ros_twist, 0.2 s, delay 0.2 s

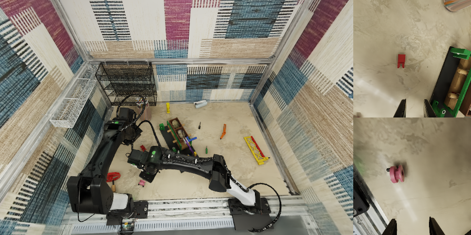R 142 196 116, 6 23 -97, 90 -43 -5, 38. L 323 274 188, 39 -4 -92, 64 -70 30, 20. Camera -111 61 889, 62 -2 -78, -3 -100 0

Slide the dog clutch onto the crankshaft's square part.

right_twist: {linear: {x: -0.018, y: 0.016, z: -0.018}, angular: {x: -0.01, y: -0.01, z: 0.10}}
right_gripper: {position: 0.039}
left_twist: {linear: {x: 0.000, y: 0.000, z: 0.000}, angular: {x: 0.00, y: 0.00, z: 0.00}}
left_gripper: {position: 0.020}
